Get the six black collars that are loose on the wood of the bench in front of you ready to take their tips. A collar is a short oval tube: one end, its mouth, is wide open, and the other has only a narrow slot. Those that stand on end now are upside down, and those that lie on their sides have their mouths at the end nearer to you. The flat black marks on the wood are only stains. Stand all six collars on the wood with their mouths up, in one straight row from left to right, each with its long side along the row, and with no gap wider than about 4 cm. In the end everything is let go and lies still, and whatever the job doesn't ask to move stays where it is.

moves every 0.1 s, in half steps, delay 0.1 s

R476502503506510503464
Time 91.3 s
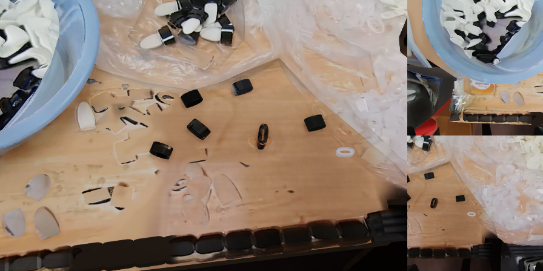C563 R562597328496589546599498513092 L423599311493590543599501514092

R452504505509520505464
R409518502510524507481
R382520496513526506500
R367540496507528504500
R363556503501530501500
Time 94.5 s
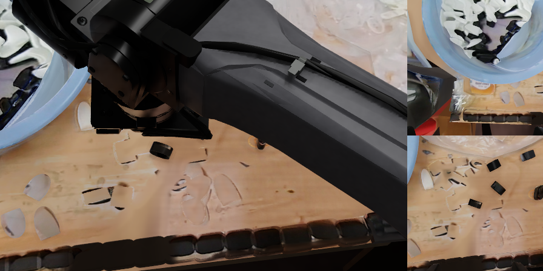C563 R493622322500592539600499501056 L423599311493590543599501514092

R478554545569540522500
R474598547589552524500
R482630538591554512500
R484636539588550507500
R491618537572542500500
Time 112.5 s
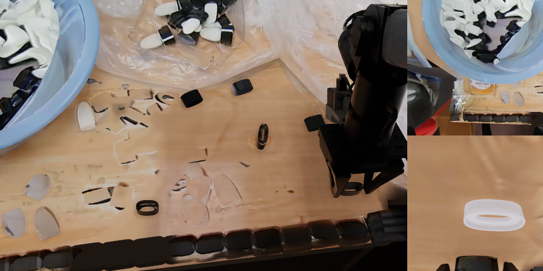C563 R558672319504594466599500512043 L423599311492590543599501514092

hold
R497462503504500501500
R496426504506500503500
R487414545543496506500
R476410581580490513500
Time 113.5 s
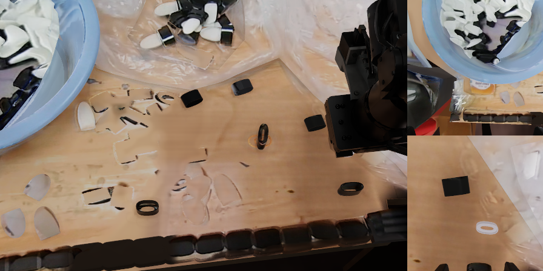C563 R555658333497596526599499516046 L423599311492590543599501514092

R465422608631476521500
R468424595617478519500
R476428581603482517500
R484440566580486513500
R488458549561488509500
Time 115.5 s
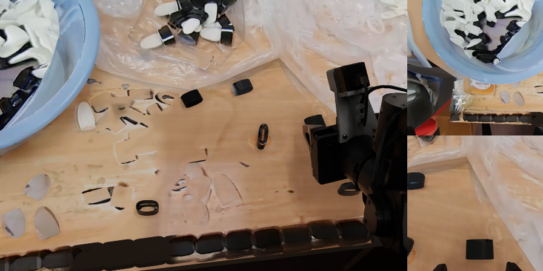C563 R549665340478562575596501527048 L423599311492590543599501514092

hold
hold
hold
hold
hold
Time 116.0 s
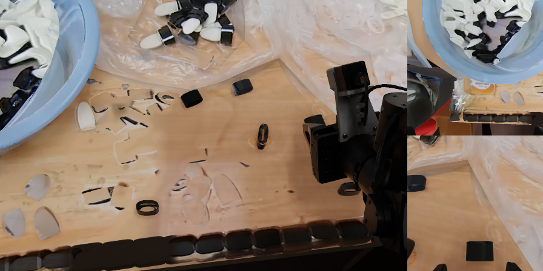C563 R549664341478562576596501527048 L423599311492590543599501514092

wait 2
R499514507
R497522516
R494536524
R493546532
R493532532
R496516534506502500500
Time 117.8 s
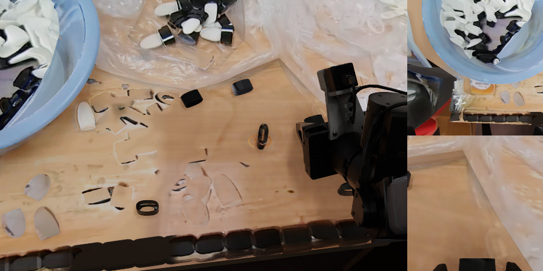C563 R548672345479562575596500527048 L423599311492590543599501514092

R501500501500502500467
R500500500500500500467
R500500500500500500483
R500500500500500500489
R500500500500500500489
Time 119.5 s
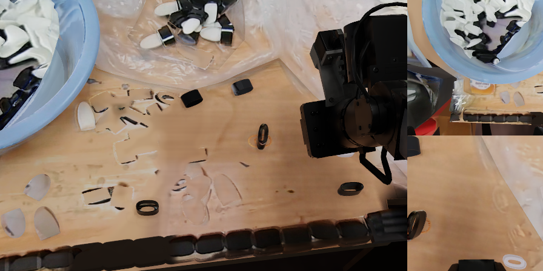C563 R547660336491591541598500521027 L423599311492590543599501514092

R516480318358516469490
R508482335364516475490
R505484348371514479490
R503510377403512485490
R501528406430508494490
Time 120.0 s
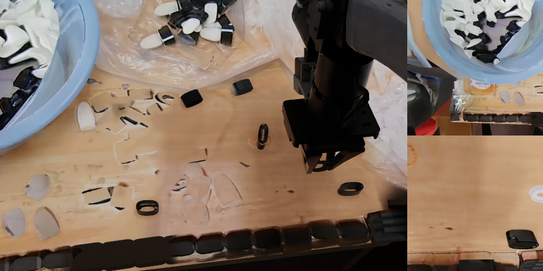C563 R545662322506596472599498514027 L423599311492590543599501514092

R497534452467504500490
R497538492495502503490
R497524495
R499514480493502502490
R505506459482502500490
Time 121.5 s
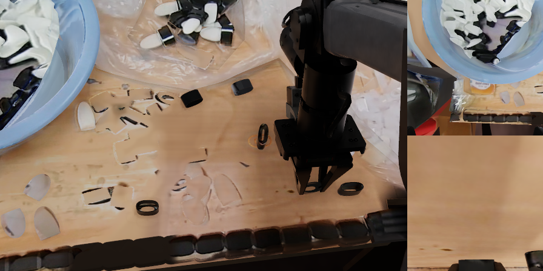C563 R544670319505592460599500512027 L423599311492590543599501514092

hold
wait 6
R501508499497500500490
R503518494493500499490
R503516494493500499514
R500516494493500499512
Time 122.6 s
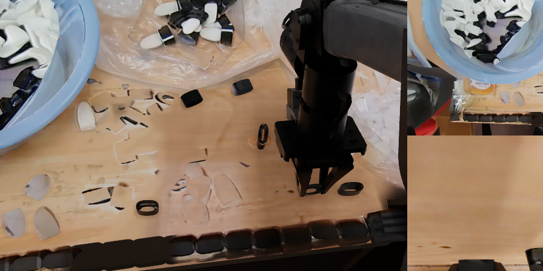C563 R544670318505591459599499512028 L423599311492590543599501514092

R500512497494500500508
R500510497
R501508499
R500508497
R499470507503496500500
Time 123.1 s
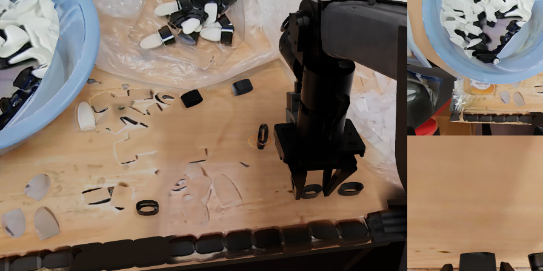C563 R544671318506590457599499512038 L423599311492590543599501514092

R499430516511494502500
R490414553543470509500
R479408589577446516500
R468418608600424523500
R460440617612414528500
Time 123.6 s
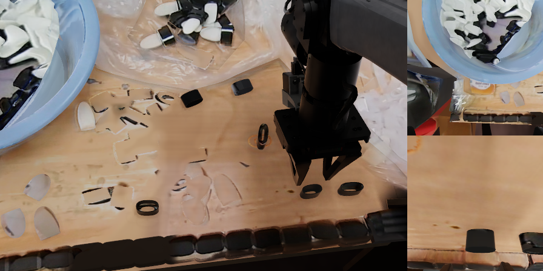C563 R542662322504596473597502523038 L423599311492590543599501514092

R458458610608410535518
R454460612609408544518
R451450609606404552509
R452438605606404558500
R455448592603398568500
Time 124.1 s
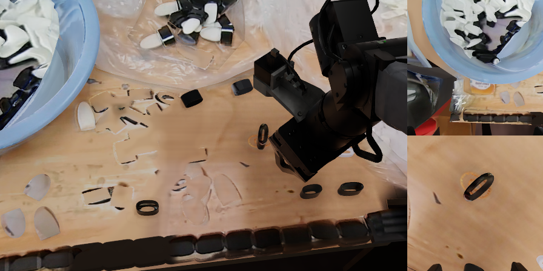C563 R538660327484598514577503564056 L423599311492590543599501514092

R452462575596392576500
R457462563584400580500
R459462555572408581500
R464462543555428571500
R473454545544446561500
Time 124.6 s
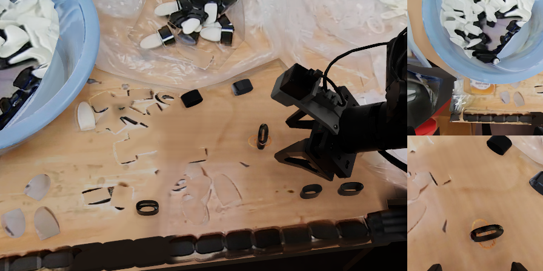C563 R535664335429567520532505595056 L423599311492590543599501514092

R481474521523466537500
R492500500505482515500
R497500495502492507500
R500492506506496503500
R502488513510496504500
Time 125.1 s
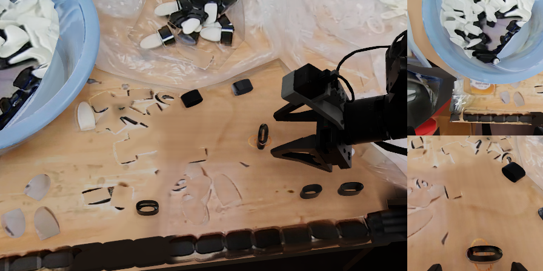C563 R533665336416553510515505599056 L423599311492590543599501514092

R502486515511498502500
R502486518511498502500
R502486518511500502500
R502486518511500502500
R502490513509500502500
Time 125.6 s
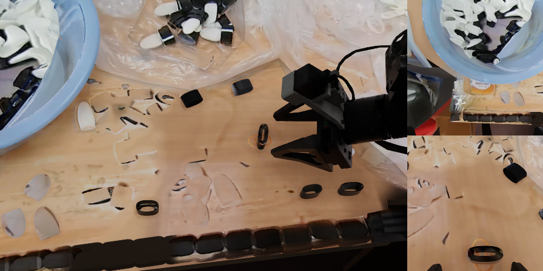C563 R533665336416553509514505599056 L423599311492590543599501514092

R501490511507500504500
R500492508506500503500
R500494506
hold
hold
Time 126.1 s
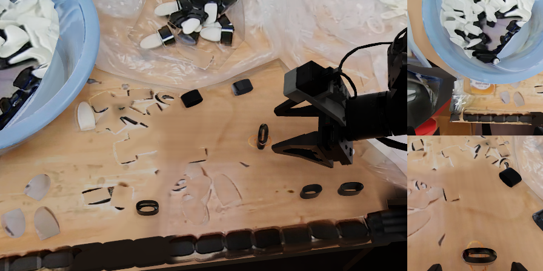C563 R533664338415552510513502599056 L423599311492590543599501514092

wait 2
R492510503
R485522505
R478536504500502500500
R472548499
R470550489492502500500
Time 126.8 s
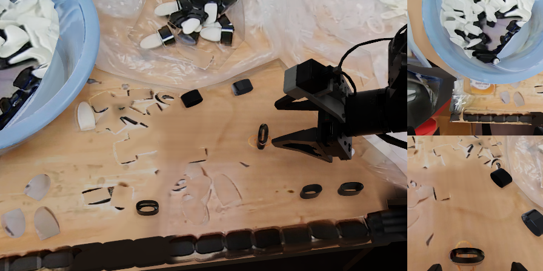C563 R533665340416552514514497599056 L423599311492590543599501514092

R474546487492502500500
R482532490492502500500
R487524488492502500500
R488520484492502500500
R488518481490500502500
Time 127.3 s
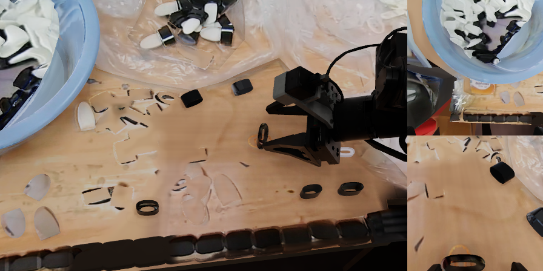C563 R531669341416552515515497599056 L423599311492590543599501514092

R486518479489500501500
R486516479489500501500
R489514482492500500500
R494512489494500500500
R498506496
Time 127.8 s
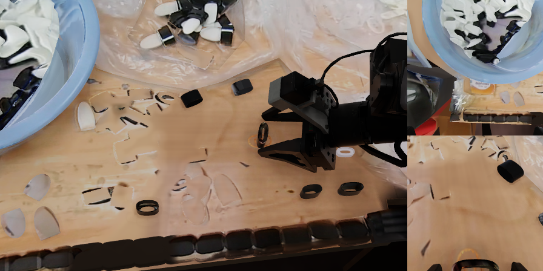C563 R529671339415552513515500599056 L423599311492590543599501514092

hold
hold
hold
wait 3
R500500500500500500495
R501500501500500500495
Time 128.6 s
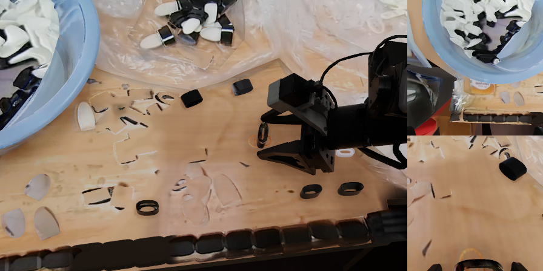C563 R529672339415552513516501599055 L423599311492590543599501514092

hold
hold
hold
hold
R500498500500500500470
R500498500500500500470
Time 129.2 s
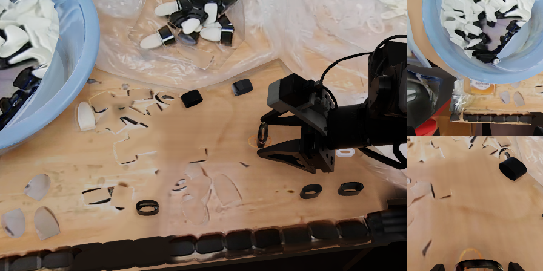C563 R529672339415552513516501599044 L423599311492590543599501514092

R500498500500500500485
R500500500500500500488
R500500500500500500488
R500500500500500500488
R503472500494502495490
R504444498488506492490
R505430512490526469490
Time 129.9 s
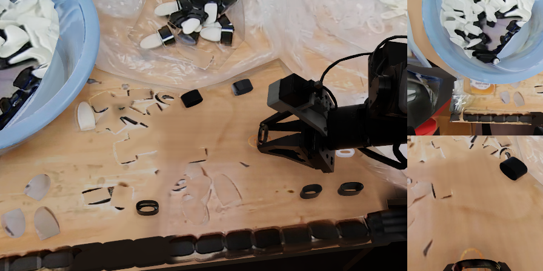C563 R529671338415552512516503599034 L423599311492590543599501514092

R509422532497544446490
R503434530495562428490
R502458518486576420490
R508484500470584417490
R518492486461586414490
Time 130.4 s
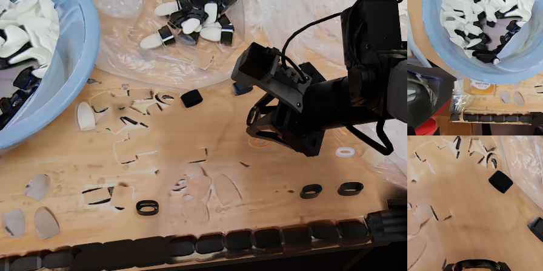C563 R523659338440577522535501593034 L423599311492590543599501514092

R526498480453586412490
R529498477451584411490
R528502469443580414490
R531500453436578416490
R523480453430576419490
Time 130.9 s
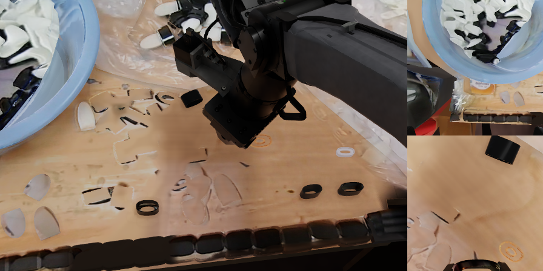C563 R516659334489599506569503573034 L423599311492590543599501514092

R513464455428574422490
R492490482442564445490
R476518500456556466490
R495534488465536474490
R510538477472522477490
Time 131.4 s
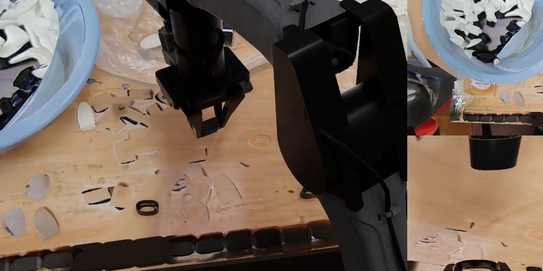C563 R509661337512595473590501544034 L423599311492590543599501514092

R518536471479510484490
R513538482490504491490
R509528490494502495490
R511522494497502495490
R511514499500502494490
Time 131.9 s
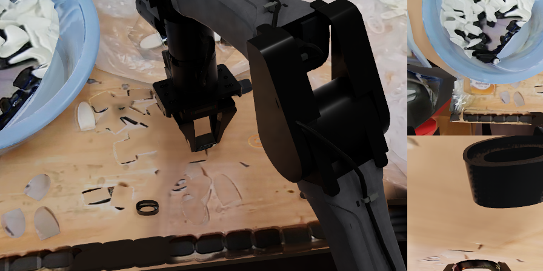C563 R507669335513591462593502536034 L423599311492590543599501514092

R511512499498500493490
R513510498498500493490
R514508499500500492490
R513508501500500492490
R511508499498500493490
R511506499500500494490
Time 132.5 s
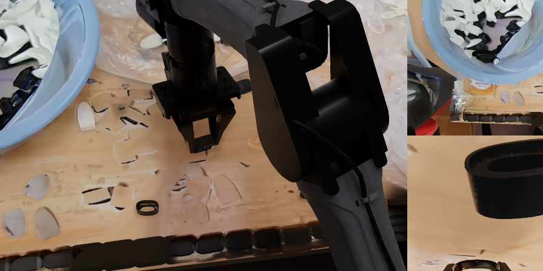C563 R507670335512591461594502535034 L423599311492590543599501514092

R510502501
R507498501
R503496503
R503496503
R501496501
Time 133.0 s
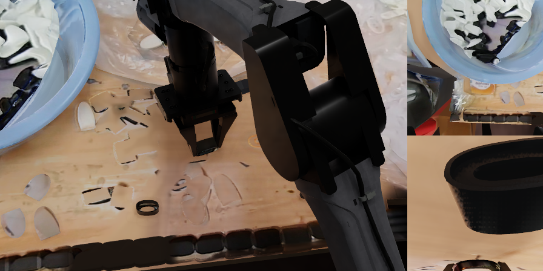C563 R508671334515591461594500535034 L423599311492590543599501514092

R500496500
R499496501
R499494501
R497494503
R497494503
R497494503
R500502500500500500490
R501510499497500500490
R501510499496500499514
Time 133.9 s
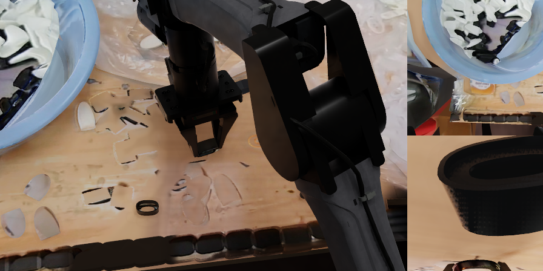C563 R508671334515591460594500535034 L423599311492590543599501514092

R500510497497500500512
R500510497497500500509
R500510497
R500510497
R498510496
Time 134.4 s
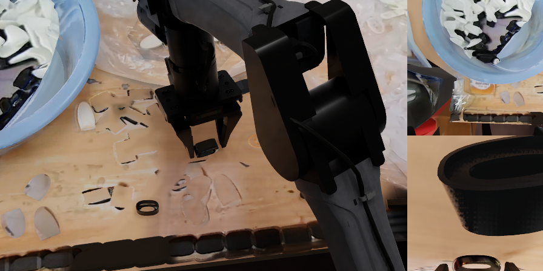C563 R508671334515591460594500535045 L423599311492590543599501514092

R495480506501500501500
R491452513506500503500
R479432538535500515500
R470420554561502525500
R469416555586504536500
R460410566606504544500
R455418565613504548511
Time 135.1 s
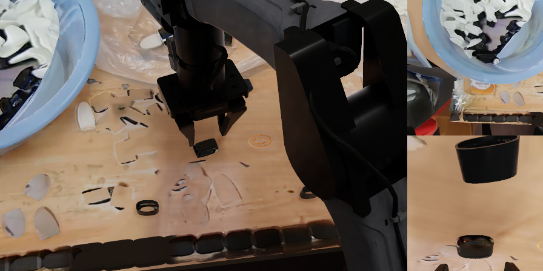C563 R508664336507598481594500534045 L423599311492590543599501514092

R450428568616504550511
R455432562613506551506
R458424562613508551500
R458410562613508553500
R459398557613508553500
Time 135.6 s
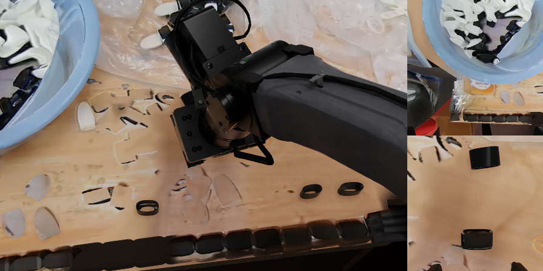C563 R509661332487593533594501535056 L423599311492590543599501514092

R467392548612508555500
R471386538611508556500
R476396532598506550500
R479402529587504543500
R479416529570502533500
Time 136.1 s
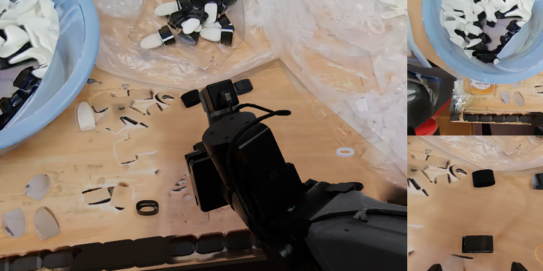C563 R510662329473568568594502535056 L423599311492590543599501514092

R483436525557502524500
R495482506527500508500
R508520488504500496500
R504506493
R495492503
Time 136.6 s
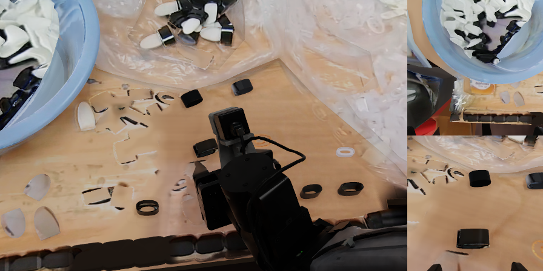C563 R512666326471556578594500535056 L423599311492590543599501514092

R492482506509498502500
R492480509510500504500
R490478508510500504500
R490478508510500504500
R492478509509500505500
